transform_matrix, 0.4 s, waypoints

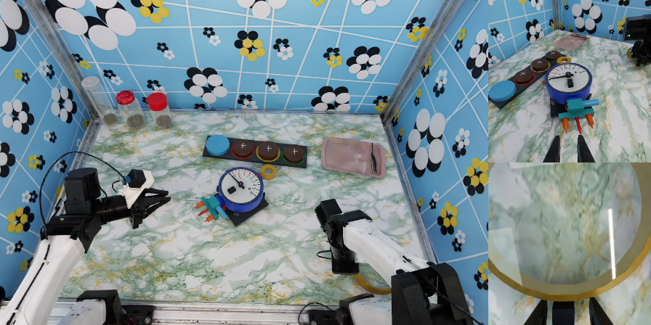R 152 -323 25, -6 -35 -93, -99 12 2, 37. L 254 172 215, 44 -84 -33, -89 -46 0, 15. Camera -93 -31 884, 56 1 -83, 2 -100 1
right matrix: -0.106 -0.993 -0.060 0.152 -0.929 0.120 -0.350 -0.323 0.354 0.019 -0.935 0.025; gripper: 0.037
left matrix: 0.155 -0.886 0.437 0.254 -0.291 -0.463 -0.837 0.172 0.944 0.003 -0.329 0.215; gripper: 0.015

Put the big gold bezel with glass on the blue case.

right matrix: -0.101 -0.994 -0.048 0.156 -0.935 0.111 -0.337 -0.320 0.340 0.010 -0.940 0.023; gripper: 0.038
left matrix: 0.154 -0.886 0.437 0.254 -0.291 -0.463 -0.837 0.172 0.944 0.002 -0.329 0.215
